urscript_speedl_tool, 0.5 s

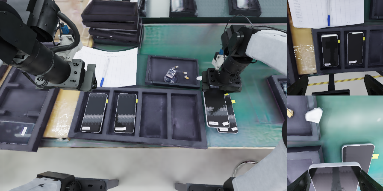R 256 501 287, 1 100 2, 99 0 -11, 76. L -186 354 226, 7 96 26, 99 -5 -10, 92. Camera 572, -1 88 47, 100 2 0

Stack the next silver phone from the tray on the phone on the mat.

speedl(in_tool([0.010, 0.079, 0.070, -0.01, 0.00, 0.01]), a=5) # right
rq_move(102) # right
speedl(in_tool([-0.038, 0.116, 0.187, -0.04, -0.40, -0.02]), a=5) # left
rq_move(5) # left
